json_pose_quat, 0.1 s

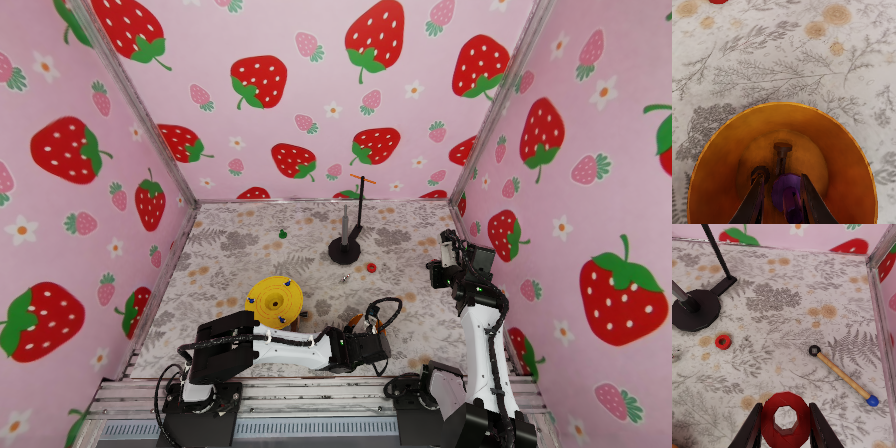R 290 -346 208, 75 8 -66, 10 -99 0, 34. L 148 -140 51, 55 -33 -77, -52 -86 0, 27. Camera -126 -56 898, 64 0 -77, -1 -100 -1
{"right": {"position": [0.290, -0.346, 0.208], "rotation": [0.020, -0.910, -0.047, -0.411], "gripper": 0.034}, "left": {"position": [0.148, -0.140, 0.051], "rotation": [0.093, 0.906, -0.251, 0.328], "gripper": 0.027}}

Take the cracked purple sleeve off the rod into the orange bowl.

{"right": {"rotation": [0.021, -0.910, -0.048, -0.411], "gripper": 0.028}, "left": {"position": [0.149, -0.140, 0.055], "rotation": [0.094, 0.907, -0.250, 0.327]}}
